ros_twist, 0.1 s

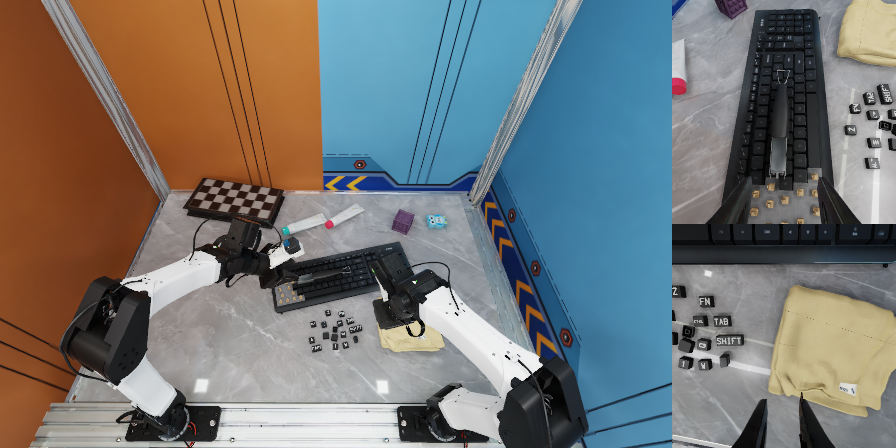R 216 -196 113, 24 5 -97, 24 -97 1, 24. L 344 56 120, 24 -70 -67, -96 -26 -7, 48. Camera -124 -59 885, 64 0 -77, 0 -100 0

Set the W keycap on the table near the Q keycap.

right_twist: {linear: {x: 0.000, y: 0.000, z: 0.000}, angular: {x: 0.00, y: 0.00, z: 0.00}}
right_gripper: {position: 0.024}
left_twist: {linear: {x: 0.000, y: -0.003, z: -0.001}, angular: {x: 0.01, y: 0.02, z: 0.03}}
left_gripper: {position: 0.048}
